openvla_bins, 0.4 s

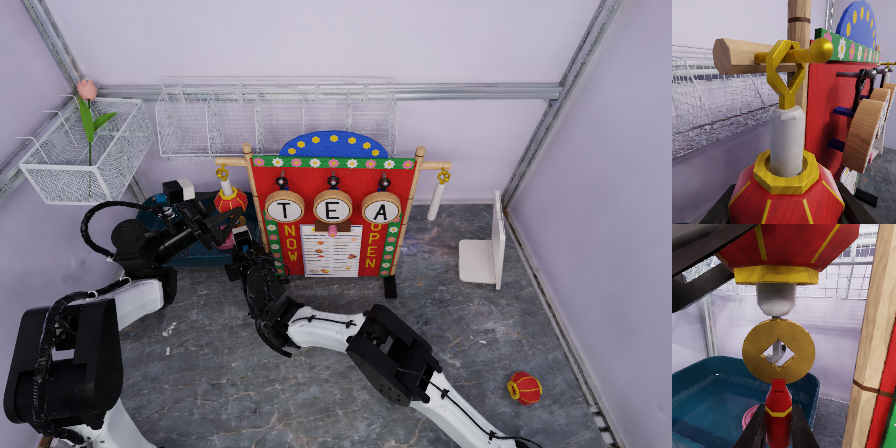R -215 27 805, -37 -79 48, 92 -28 27, 14. L -219 -43 725, 77 -57 28, 63 59 -51, 60. Camera 817, 2 -67 -75

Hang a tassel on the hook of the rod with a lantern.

128 129 130 128 128 128 0 128 128 128 128 128 128 131
